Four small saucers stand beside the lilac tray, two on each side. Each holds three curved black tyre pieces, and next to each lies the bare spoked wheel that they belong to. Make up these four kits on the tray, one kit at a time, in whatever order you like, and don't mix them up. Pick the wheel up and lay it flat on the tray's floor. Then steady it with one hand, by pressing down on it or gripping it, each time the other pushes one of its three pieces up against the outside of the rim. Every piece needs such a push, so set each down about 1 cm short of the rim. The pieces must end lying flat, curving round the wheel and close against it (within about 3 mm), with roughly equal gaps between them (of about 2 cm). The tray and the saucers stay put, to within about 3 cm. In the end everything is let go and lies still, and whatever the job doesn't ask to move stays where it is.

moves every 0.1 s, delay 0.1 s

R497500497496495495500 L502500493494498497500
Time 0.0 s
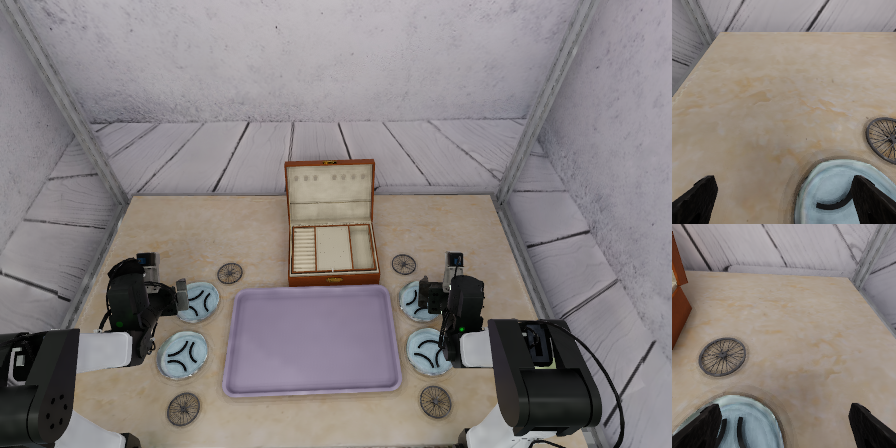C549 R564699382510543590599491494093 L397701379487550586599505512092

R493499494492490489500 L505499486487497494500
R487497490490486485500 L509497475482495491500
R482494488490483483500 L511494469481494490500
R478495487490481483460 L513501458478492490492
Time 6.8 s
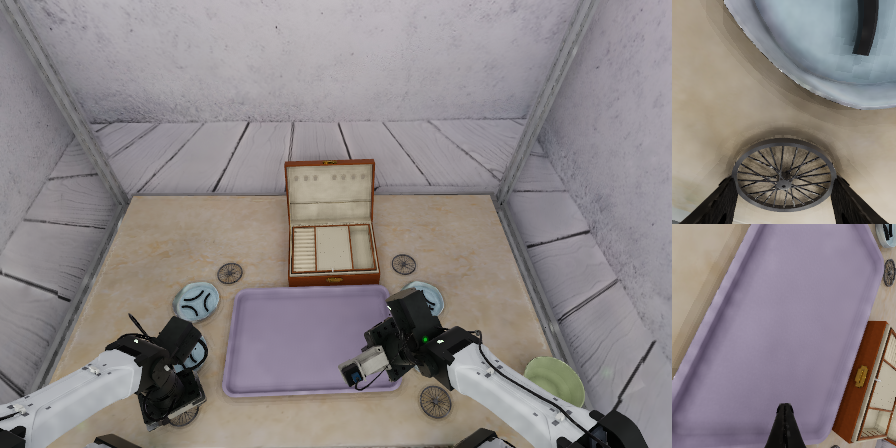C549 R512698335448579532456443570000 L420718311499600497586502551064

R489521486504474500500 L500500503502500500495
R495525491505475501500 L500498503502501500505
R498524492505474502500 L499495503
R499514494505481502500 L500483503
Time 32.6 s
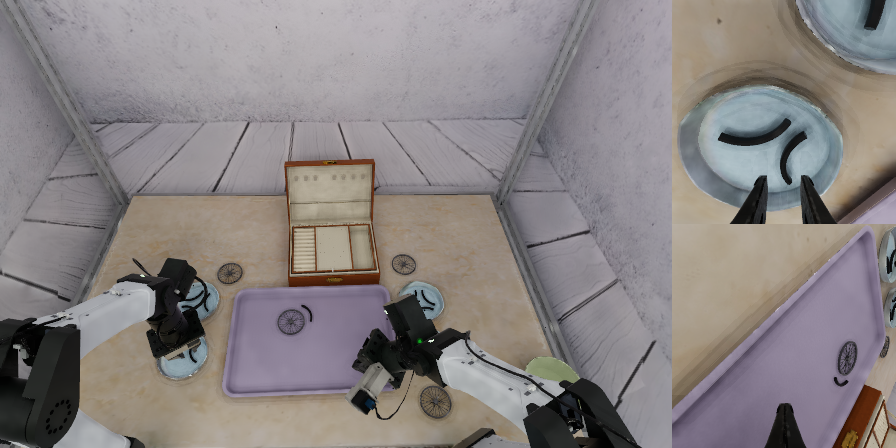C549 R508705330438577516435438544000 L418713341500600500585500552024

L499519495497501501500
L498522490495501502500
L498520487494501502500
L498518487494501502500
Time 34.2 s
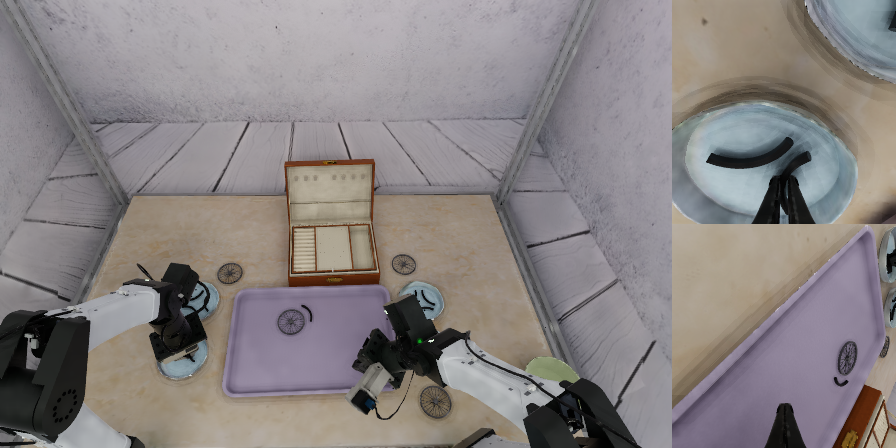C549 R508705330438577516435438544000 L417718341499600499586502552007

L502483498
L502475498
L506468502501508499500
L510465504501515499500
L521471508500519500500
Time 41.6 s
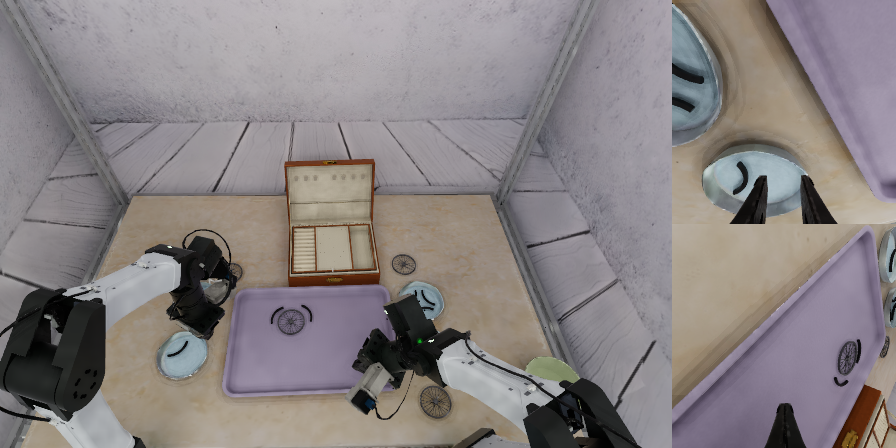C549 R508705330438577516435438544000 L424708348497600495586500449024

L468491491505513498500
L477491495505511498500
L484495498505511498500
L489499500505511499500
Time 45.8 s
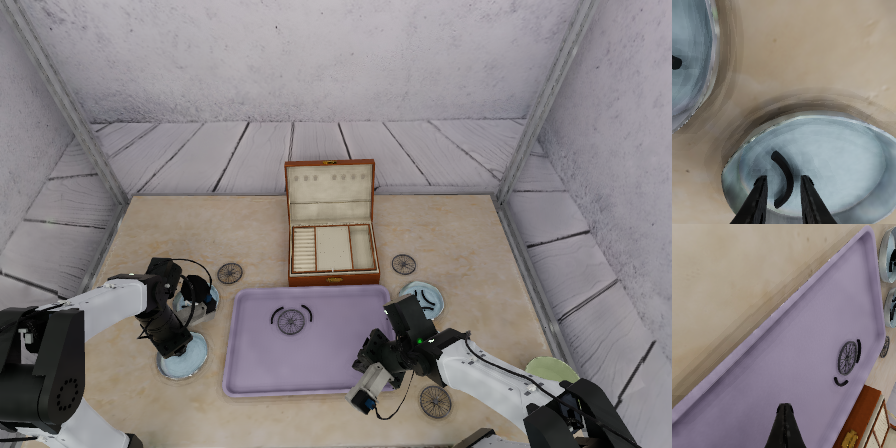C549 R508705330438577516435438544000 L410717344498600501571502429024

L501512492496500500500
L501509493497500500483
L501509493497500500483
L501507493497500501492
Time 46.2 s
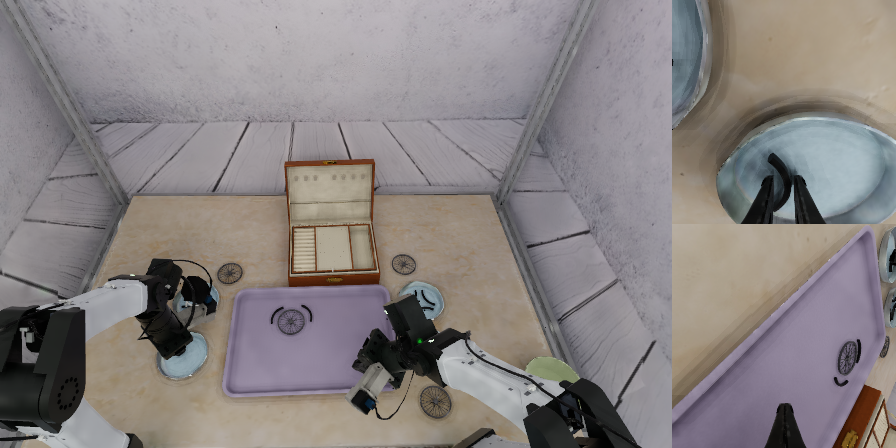C549 R508705330438577516435438544000 L410718344499600500571501429011

L500505492496500501500
L499499495498499501500
L499493499500499501500
L500485500
L499476500
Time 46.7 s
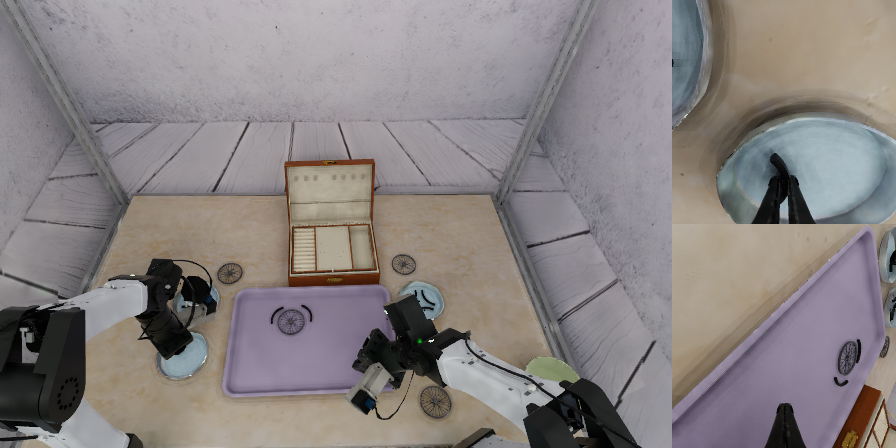C549 R508705330438577516435438544000 L410718343499600500571501429007

L504468501500505501500
L508462504502511500500
L522466505502514500500
L533472502501516501500
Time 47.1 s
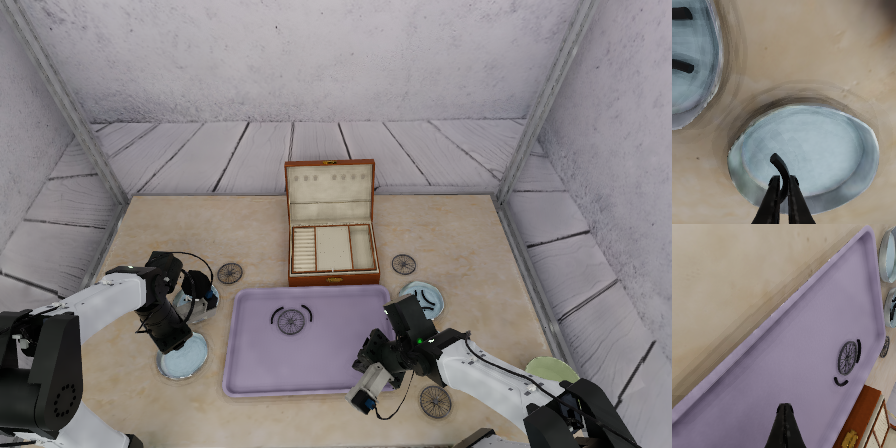C549 R508705330438577516435438544000 L412712344499600500567501426007

L534479501501514501500
L535484502501511501500
L535489504501509501500
L539492506500509501500
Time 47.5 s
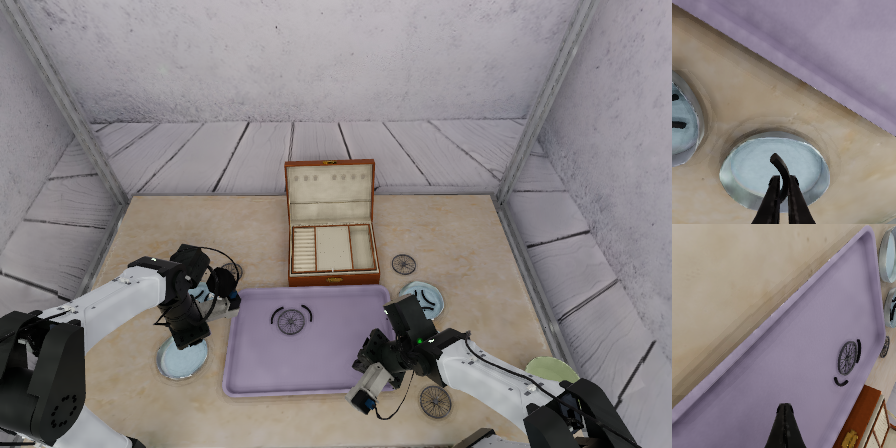C549 R508705330438577516435438544000 L424707345499600501553501415007

L543494506500509501500
L543494506501509501500
L542493507501508500500
L527493506501505500500
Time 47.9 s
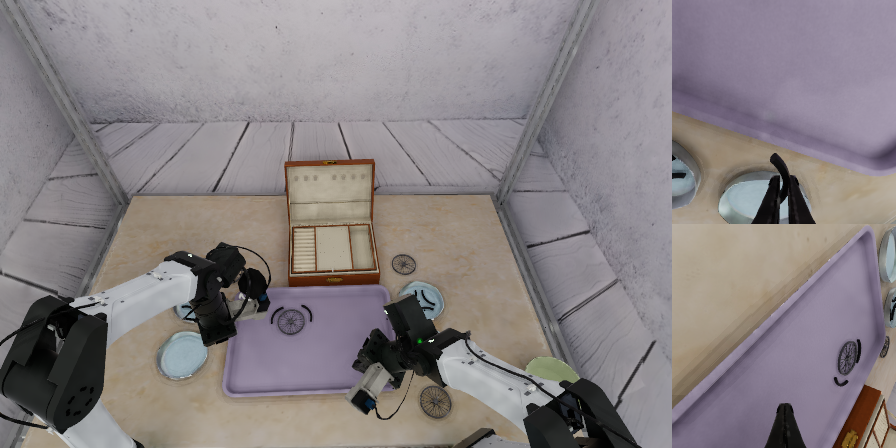C549 R508705330438577516435438544000 L439707346499600500542500409007

L527494506501505500500
L531494505501506501500
L541494507501508501500
L547495507502510500500
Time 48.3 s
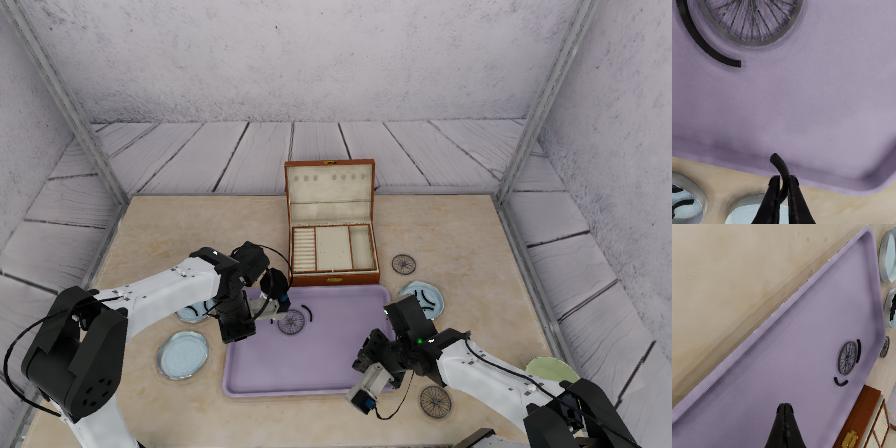C549 R508705330438577516435438544000 L449707347499600500534500406007

L543495506501510501500
L538496506501508501500
L527495505501506501500
L520500503501506501500
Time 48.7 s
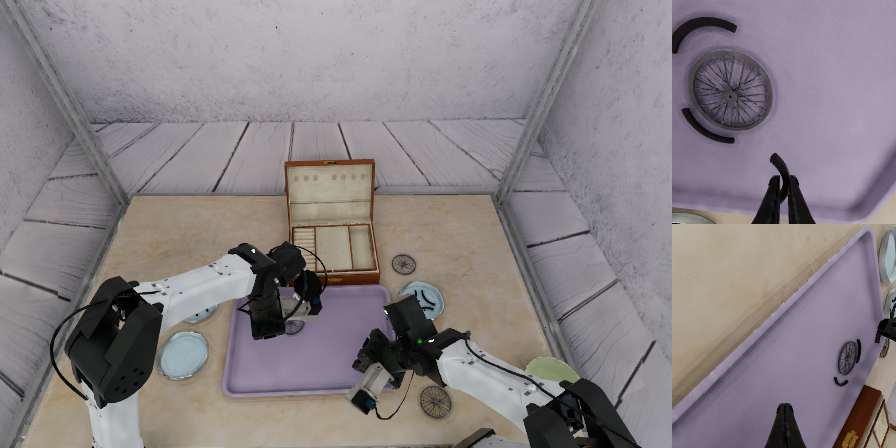C549 R508705330438577516435438544000 L464707349500600501522501403007

L515504502501506501500
L514506504501507501500
L513506505501507501500
L514503507502507500500
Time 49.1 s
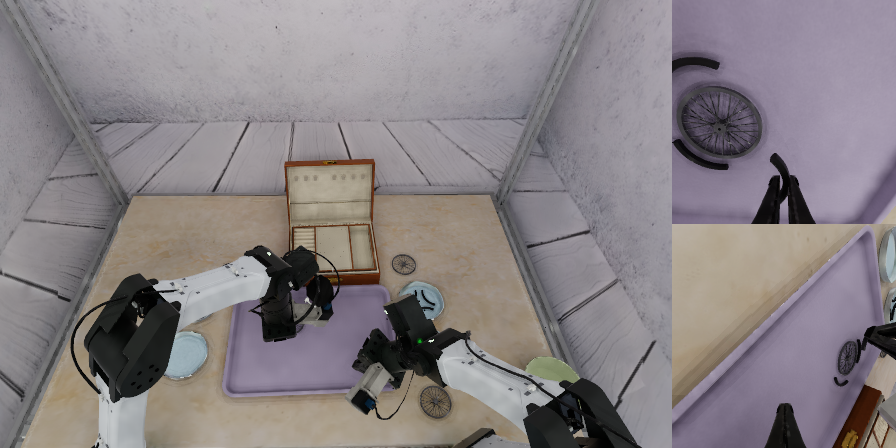C549 R508705330438577516435438544000 L468710348498600499517499401007

L512499507503506499500
L508499507503506499500
L505501507503507499500
L505503507503509499500
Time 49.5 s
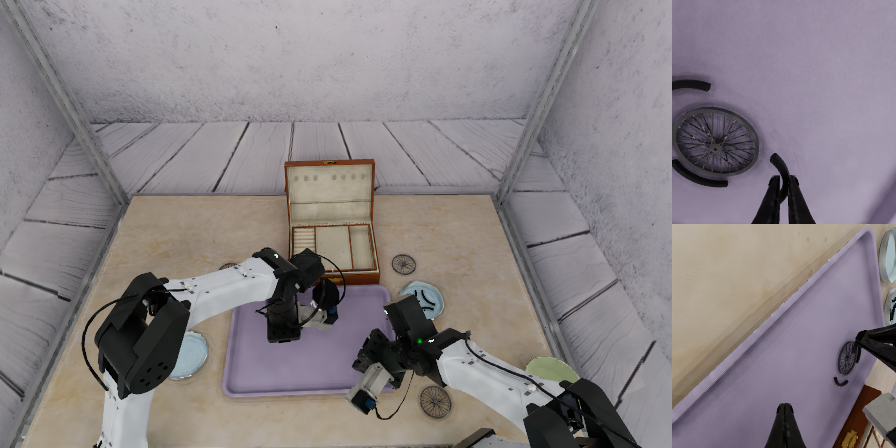C549 R508705330438577516435438544000 L471712349498600499512499401007

L504506506503510499500
L502506504502509500500
L501505503502506501500
L500503502501504501500
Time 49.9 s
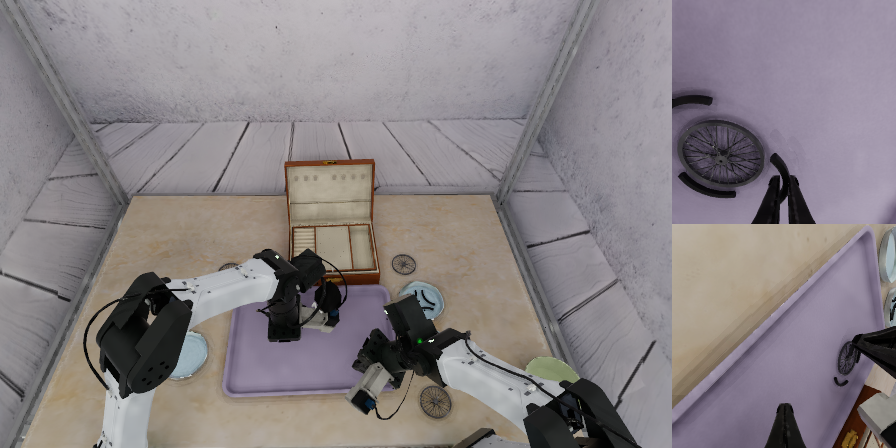C549 R508705330438577516435438544000 L472713350499600501505501400007

L500502502501503501500
hold
hold
hold
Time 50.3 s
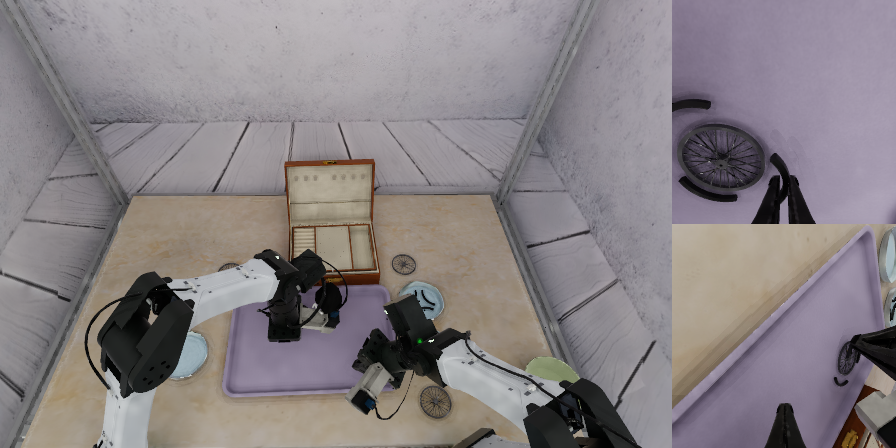C549 R508705330438577516435438544000 L472713350500600501503501400007

hold
hold
hold
hold
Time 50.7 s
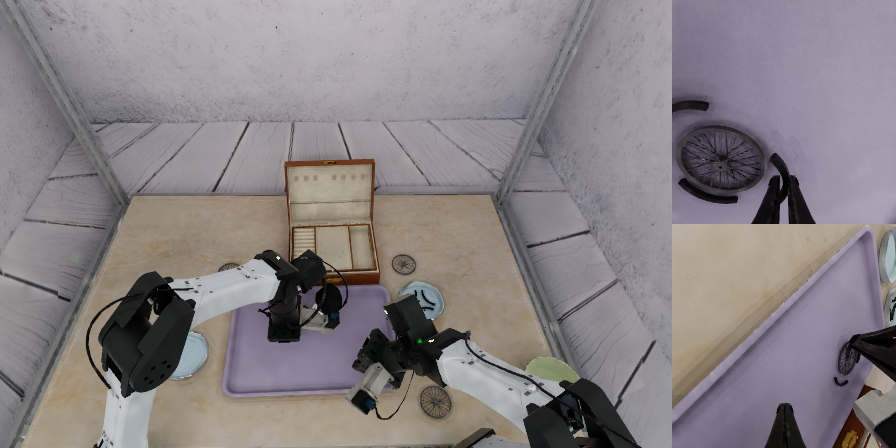C549 R508705330438577516435438544000 L472714350499600501502501400007

hold
L502500500501494500500
R499499499 L504501500501488500500
L504505500500487500500
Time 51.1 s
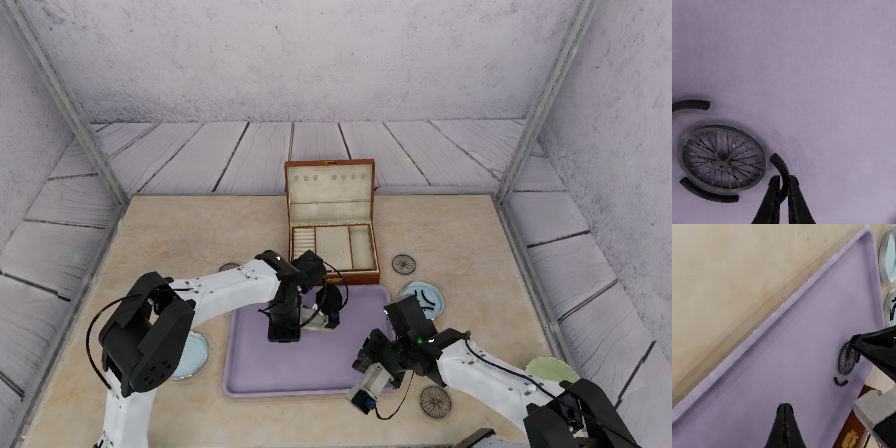C549 R508705330438577516435438544000 L472714350498600501503502400007

L503508500500488500500
L502509501500491500500
L501508501501494499500
L500506500500496499500
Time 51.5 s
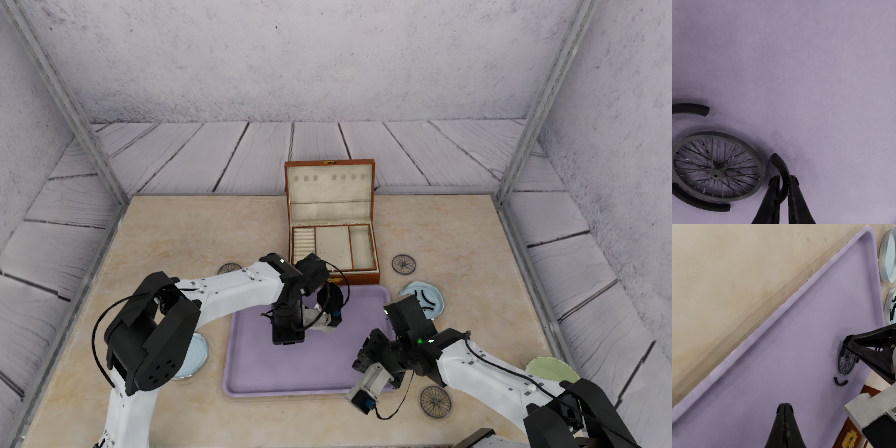C549 R508705330438577516435438544000 L473716350498600501512502401007

L499504499500497500500
L500502500
hold
L499502500
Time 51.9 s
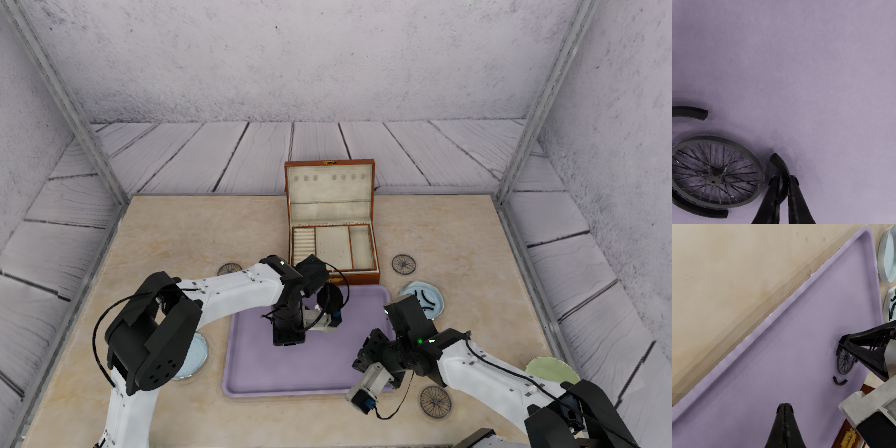C549 R508704331438576516435438544000 L473717350498600502513502401007

L499502499
hold
L499502499
L499502499500499500506
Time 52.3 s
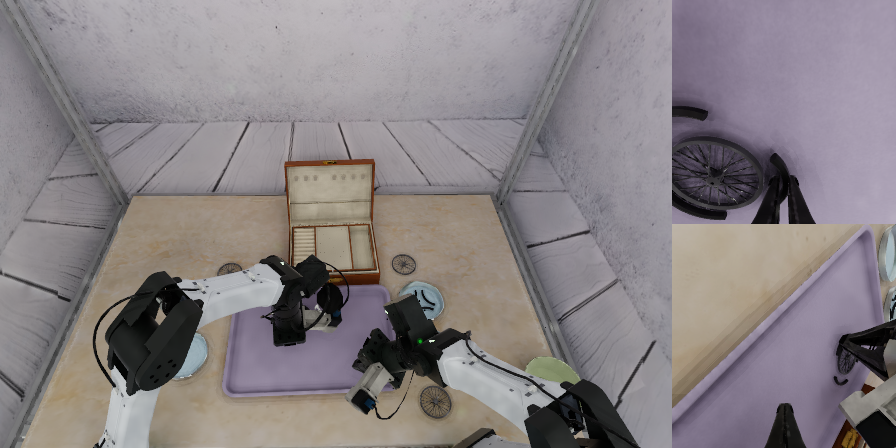C549 R508704330438577516435438544000 L473717350498600502514502401007

L500503500500499500506
L502491502501500499500
L504479505502500497500
L503476503501500499500
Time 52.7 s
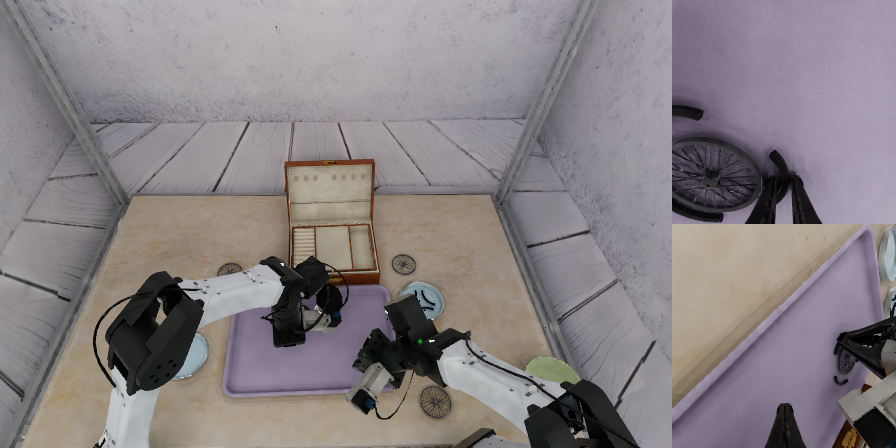C549 R508704331438577516435438544000 L472718350498600502515502401012

L501475500500500500500
L500475501501495494500
L498476502502490489500
L496475507504486484500
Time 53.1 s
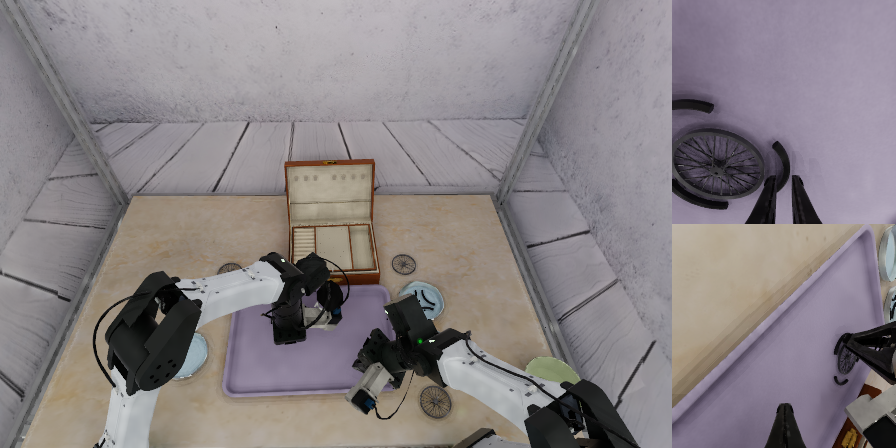C549 R508704331438577516435438544000 L472715350498600501517501401012

L496474515505483480500
R493499506 L497477523505482478488
R486498511 L498480527504482477488
R476498521 L499483526503484477500
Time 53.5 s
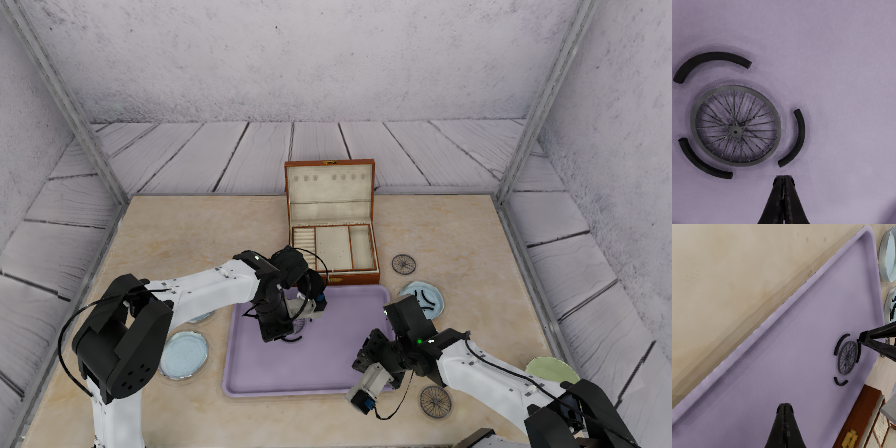C549 R507705330438577515435439544000 L467712352510599503534500406001

R469497530 L500483525503485477500
R473497528 L504482520504490481500
R472497529503501502500 L505481519504491481500
R470498530 L505480520504491481500
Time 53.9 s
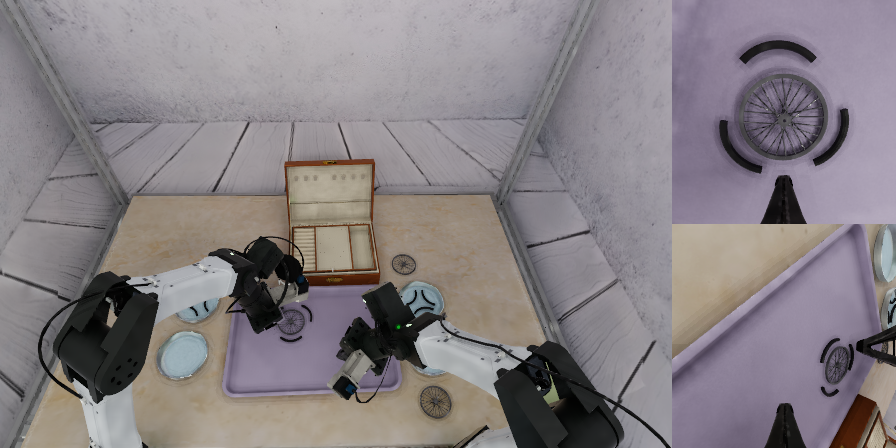C549 R499704337438578514434439544000 L463713358523597506549494413000

R469499530 L502481519503491481500
R467498532 L501481521503490481500
R466498532 L501481522503490480500
R468499530 L502481520503491481500
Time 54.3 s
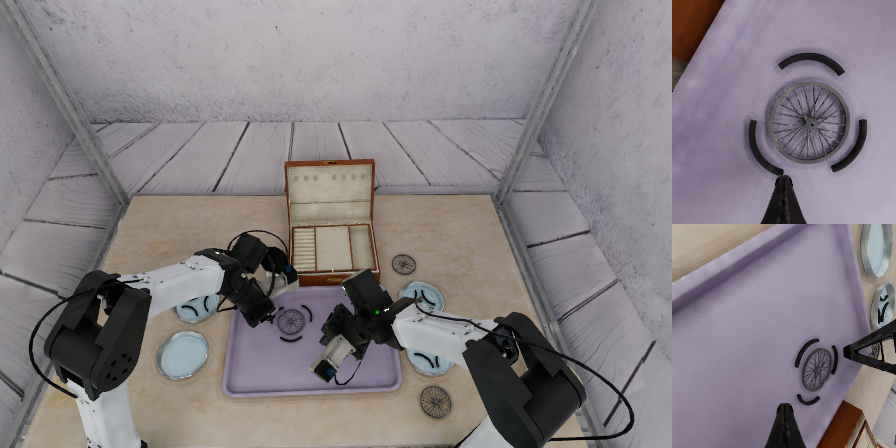C549 R489704345438577514434439543000 L461713362534594508557486419000

R468502530 L502483521503491480500
R470503528 L503485519503492481500
R472504527 L504487518503493482500
R480504519 L505487515503495485500
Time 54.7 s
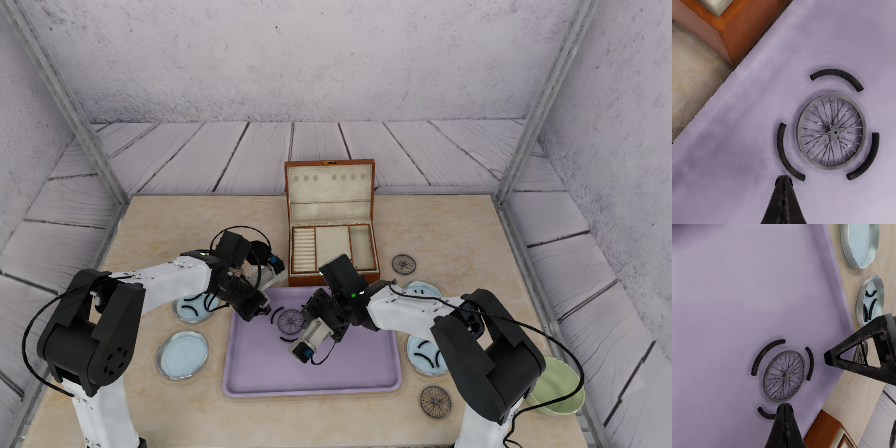C549 R479704354437576515434438542000 L459713366545589512564477427000

R485509514 L507490512503498489500
R488512511 L507494508503500491500
R488515511 L506497506503501493500
R489513511 L505500504502501495500
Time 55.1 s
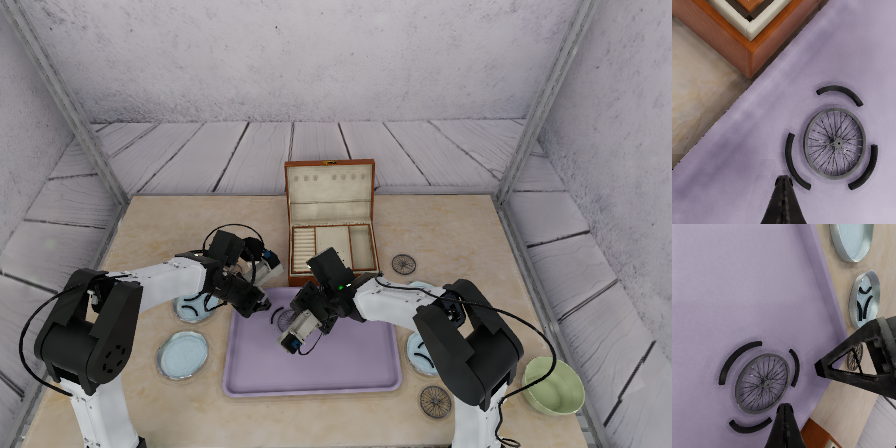C549 R474705358437576516435438543000 L459713369551585515565473429000

R490510510 L504500505502501495500
R493506509 L504497505502501496500
R495507507 L504497505502501496500
R496510506 L503497504502501496500
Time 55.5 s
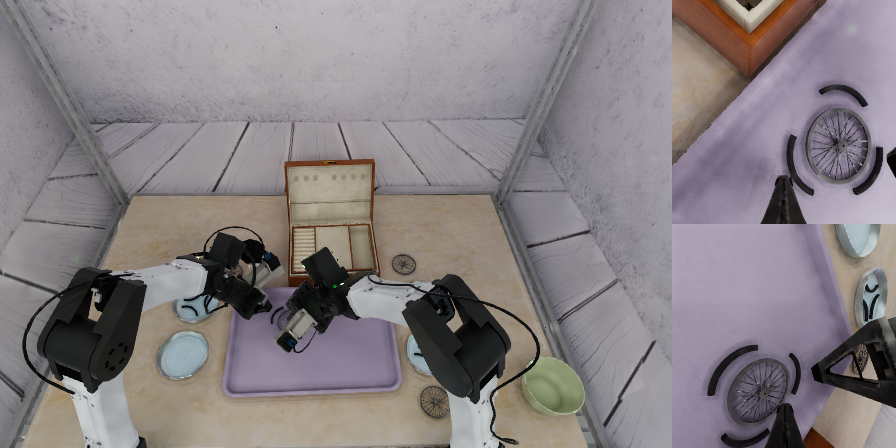C549 R472707359438577515434439543000 L459714369551585515565473429000

R496513505 L503498504502501496500
R497515505 L503498504502501496500
R498513504 L504497504502501496500
R499511503 L503496504502501496500
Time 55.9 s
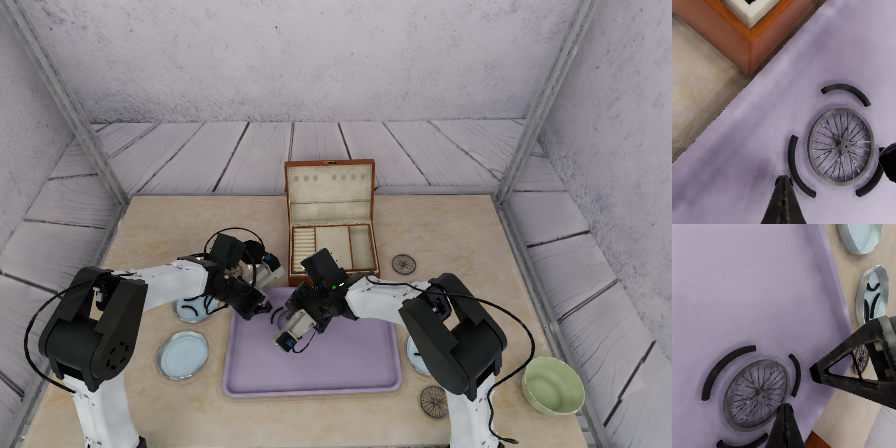C549 R471708360438577516435438543000 L459715369551585515565473429000

R499509502 L503495504503501496500
R500509501 L503495504502501496500
R500509500 L503495504502501496500
R501506500 L503494505502501496500
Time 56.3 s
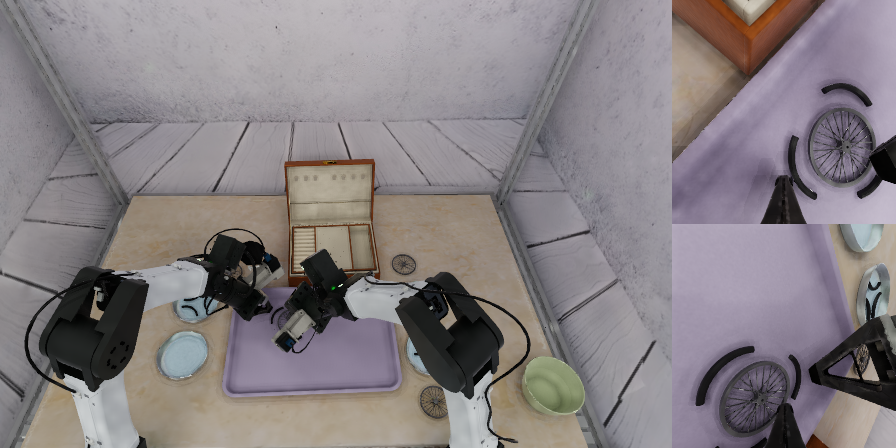C549 R470710361437576516435437543000 L459716369552584515565472429000

R501504499 L503495504502501497500
L502496503
L502498501
L501498501
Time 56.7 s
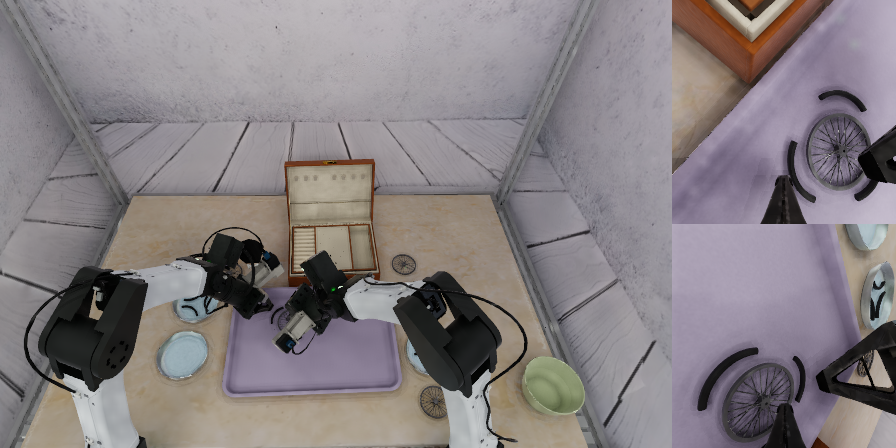C549 R471711360437576516435438543000 L460715369554583515564471429000

hold
hold
R498505500 L499503503
R496509501 L498507504
R497509501 L498510504
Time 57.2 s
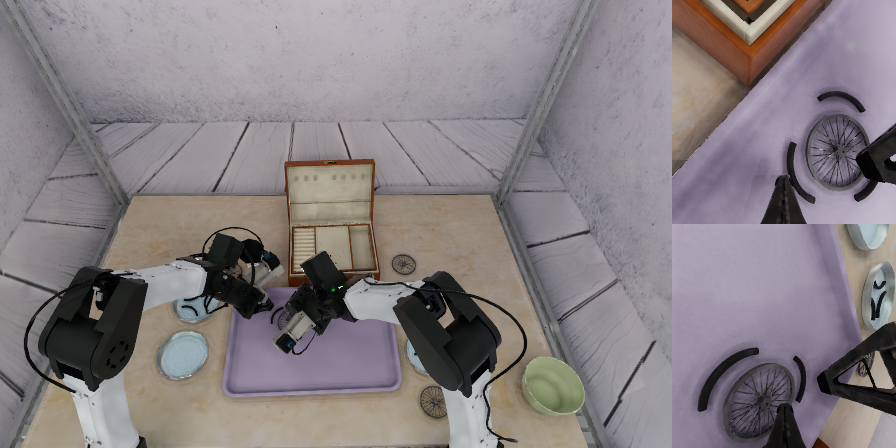C549 R471712361438576516435438543000 L460715370555582516563472428000

R498505500 L499511503
R498499501 L500507502
R498498501 L500504501
R499498500 L500503500
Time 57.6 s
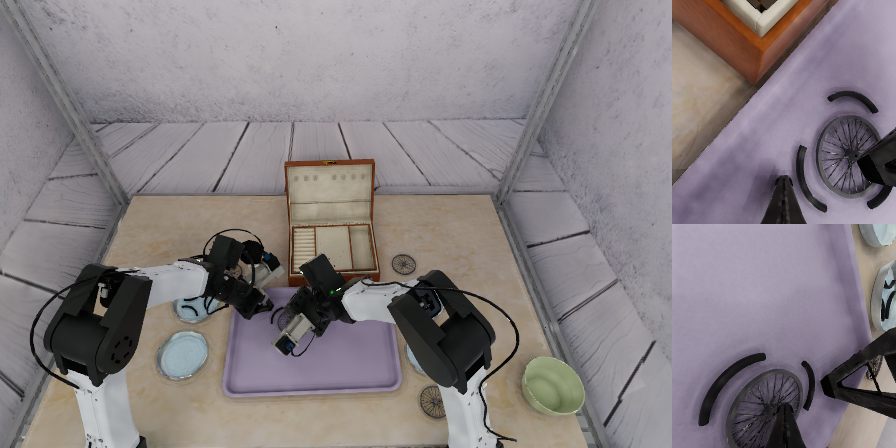C549 R470714361438577516434438544000 L460717371555582516563472428000

L500504499
R502503497499500499500 L500504499
R505507495 L499504499
R509511493497501496500 L499503498
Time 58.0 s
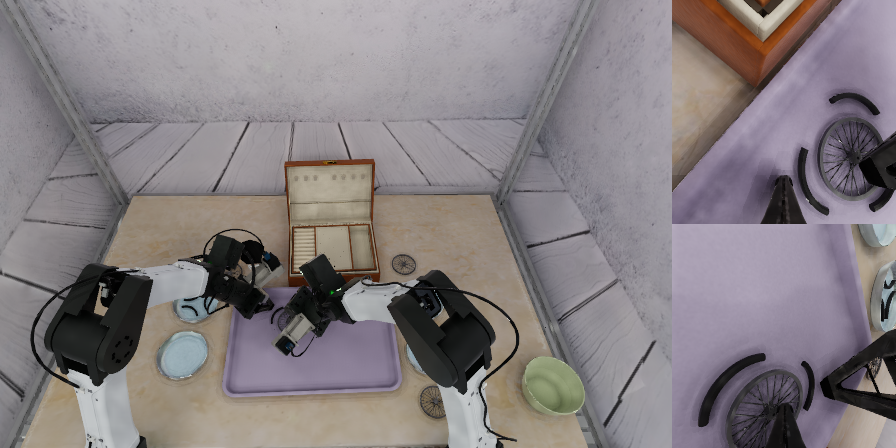C549 R470714360438577516434438544000 L460717371555582516563472428000

R511514492496501494500 L499501498
R513516491494501493500 L503496498501500500500
R515520489493502492500 L506492498502500500500
R515520489493502492500 L509492496
